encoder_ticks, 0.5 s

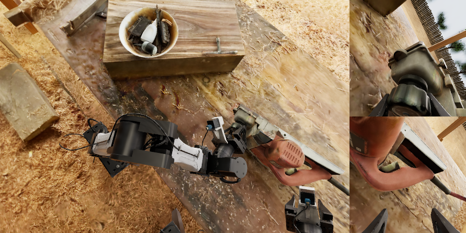R joints -24 88 50 -5 -30 -67, 402 -318 137, 78 20 -59, 56 -63 54, 60. L joints -49 123 62 30 -60 -85, 420 -29 81, 93 24 -26, 35 -47 81, 53. Camera 130 -3 748, 20 22 -95, 78 -63 2
1771,3049,2615,1992,1705,1284,60,1493,3446,2751,2386,1370,1078,53

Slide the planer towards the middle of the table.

1732,3097,2515,2257,1546,1039,68,1497,3431,2754,2367,1393,1061,42
